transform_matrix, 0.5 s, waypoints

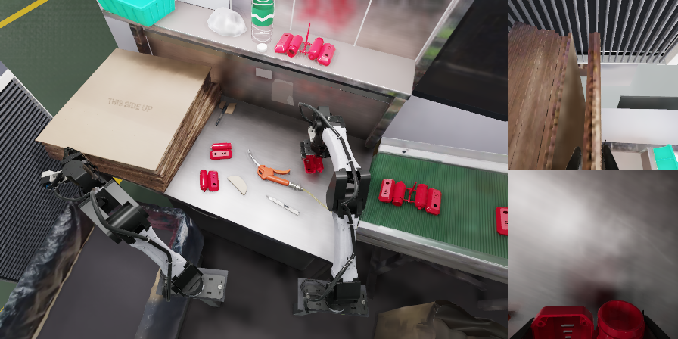R 512 -156 60, 15 3 -99, 17 -99 0, 73. L 355 703 192, 69 73 -2, 1 2 100, 14. Camera -106 35 962, 51 4 -86, 9 -100 2
right matrix: 0.974 0.166 0.154 0.512 0.164 -0.986 0.028 -0.156 0.156 -0.002 -0.988 0.060; gripper: 0.073
left matrix: -0.728 0.012 0.686 0.355 0.686 0.017 0.728 0.703 -0.003 1.000 -0.020 0.192; gripper: 0.014

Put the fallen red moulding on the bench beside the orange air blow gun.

right matrix: 0.973 0.167 0.161 0.513 0.164 -0.986 0.032 -0.156 0.165 -0.005 -0.986 0.063; gripper: 0.060
left matrix: -0.744 0.006 0.668 0.353 0.668 0.012 0.744 0.704 -0.004 1.000 -0.013 0.180; gripper: 0.000
